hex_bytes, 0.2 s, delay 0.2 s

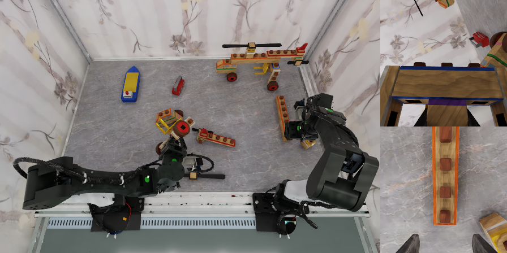R 400 806 383, 1 97 26, 100 0 -2, 57. L -65 695 332, 14 10 98, -46 89 -2, 31. Camera 879, -2 88 47, 100 2 0

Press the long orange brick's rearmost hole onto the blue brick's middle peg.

7F580289E8067EF802690800800800800800800FFF
